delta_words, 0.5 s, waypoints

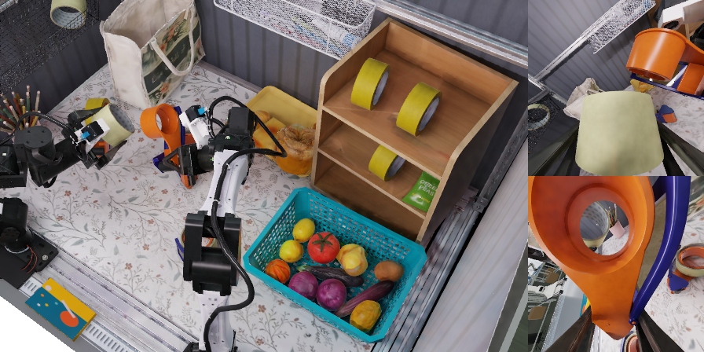R -207 1021 786, -85 44 31, 52 58 62, 46. L -354 979 845, 67 12 73, 56 56 -61, 86. Camera 1248, 0 81 59, 100 1 0

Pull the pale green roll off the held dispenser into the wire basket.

R left 26 up 46 away 84 tipnear 2 cw 12 tipleft 9 close 44 L left 30 up 40 away 49 tipnear 7 ccw 14 tipright 5 close 4
